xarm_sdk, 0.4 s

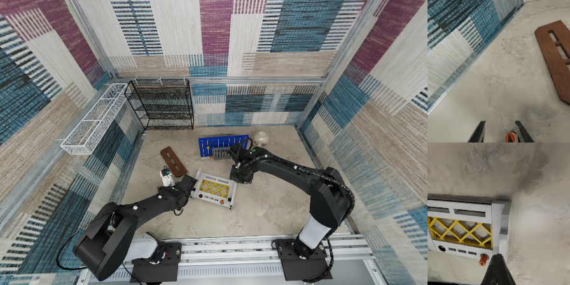R 277 -57 94, 6 18 -98, -30 -93 -19, 0. L 266 315 80, 55 67 -50, 57 -74 -37, 35. Camera -46 56 799, 63 -1 -77, -3 -100 -1
right.set_servo_cartesian([276.6, -56.7, 94.4, -169.0, 0.2, -17.9])
right.set_gripper_position(0)
left.set_servo_cartesian([265.5, 315.4, 80.2, -143.4, -51.6, 7.4])
left.set_gripper_position(320)

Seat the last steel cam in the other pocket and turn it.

right.set_servo_cartesian([276.5, -56.8, 94.4, -168.9, 0.1, -17.8])
right.set_gripper_position(2)
left.set_servo_cartesian([260.5, 314.5, 84.9, -141.2, -26.9, -4.2])
left.set_gripper_position(334)
